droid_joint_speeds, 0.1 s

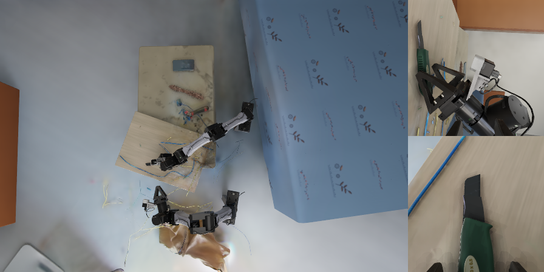R joints 44 156 137 -31 19 21, 515 111 26, 66 18 -73, 27 -96 0, 62. L joints 14 121 65 39 77 -75, 474 262 141, 44 -89 -8, 8 -6 100, 31. Camera 227 90 1496, 2 -14 -99, -98 -19 0

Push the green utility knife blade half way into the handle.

[0.00, -0.06, 0.17, -0.24, 0.00, 0.01, 0.33, 0.00, 0.00, 0.00, 0.00, 0.00, 0.00, 0.67]
